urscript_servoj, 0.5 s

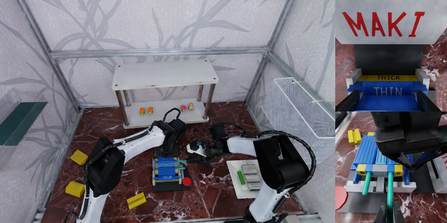R joints 12 100 49 -20 -55 -69, 282 -101 78, -1 85 -53, 100 1 0, 7. L joints -46 120 97 -58 -10 -48, 316 7 82, 21 0 -98, 2 -100 0, 76. Camera -116 22 828, 70 -4 -72, -6 -100 0
servoj([0.2095, 1.7450, 0.8569, -0.3476, -0.9661, -1.2020]) # right
rq_move(235) # right
servoj([-0.8000, 2.0936, 1.6959, -1.0169, -0.1664, -0.8330]) # left
rq_move(40) # left

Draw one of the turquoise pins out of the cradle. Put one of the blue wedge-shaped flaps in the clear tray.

servoj([0.1126, 1.7447, 0.8810, -0.5372, -0.9816, -1.3887]) # right
rq_move(255) # right
servoj([-0.8003, 2.0938, 1.6970, -1.0204, -0.1666, -0.8330]) # left
rq_move(61) # left
